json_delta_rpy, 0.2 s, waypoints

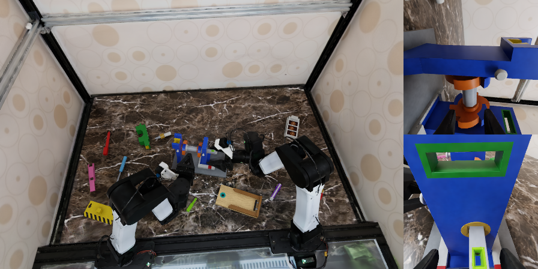R 339 -26 56, 24 92 -30, 97 -26 -2, 62. L 315 67 87, 97 -23 -13, 12 -3 99, 31. Camera -113 46 927, 54 -4 -84, -7 -100 0

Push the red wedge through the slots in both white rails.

{"right": {"position": {"x": -2.8, "y": -9.0, "z": 22.2}, "rotation": {"roll": 2.5, "pitch": -2.3, "yaw": 1.2}}, "left": {"position": {"x": 0.1, "y": -0.1, "z": -0.1}, "rotation": {"roll": -0.1, "pitch": -0.2, "yaw": -0.1}, "grip": 0.34}}
